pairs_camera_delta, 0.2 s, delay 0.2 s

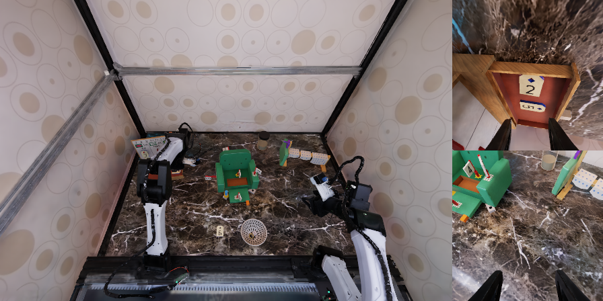R 338 184 767, -35 -8 93, 88 -37 30, 55. L -270 83 990, -39 51 76, 15 85 -50, 41. Camera 884, 1 -64 -77

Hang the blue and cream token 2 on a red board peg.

R: rotation rx=+0.1 ry=+0.0 rz=+0.0 grip=+1 | L: position x=+1 y=+14 z=-5 rotation rx=-6.7 ry=+0.6 rz=+2.8 grip=+1
